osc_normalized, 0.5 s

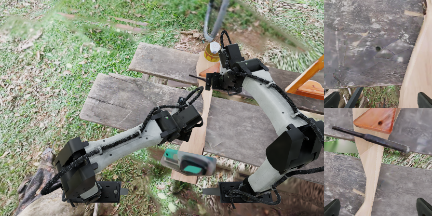R 413 -208 157, 35 0 -94, -6 -100 -2, 94. L 244 -13 123, 38 -12 -92, -34 -94 -2, 94. Camera 4 40 835, 41 -1 -91, 0 -100 1

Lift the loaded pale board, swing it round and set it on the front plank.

[0.030, 0.086, -0.233, 0.002, 0.033, -0.035, -1.00, -0.020, -0.347, -0.200, 0.011, 0.005, -0.085, -1.00]
